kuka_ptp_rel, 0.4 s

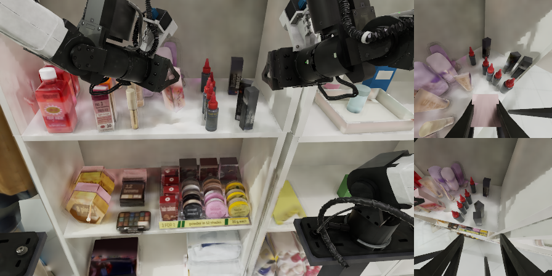R joints 29 44 32 -24 14 10, 260 -212 177, 81 17 -56, 21 -98 0, 60. L joints -41 91 45 19 3 2, 335 7 139, 63 -62 -46, -70 -71 0, 29. Camera -257 2 420, 79 -12 -61, -10 -99 5

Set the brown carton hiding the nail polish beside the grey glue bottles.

R: GRIP(60.2)
L: PTP_REL {A1 0.17, A2 7.63, A3 10.76, A4 -9.33, A5 5.07, A6 5.15}
L: GRIP(24.5)
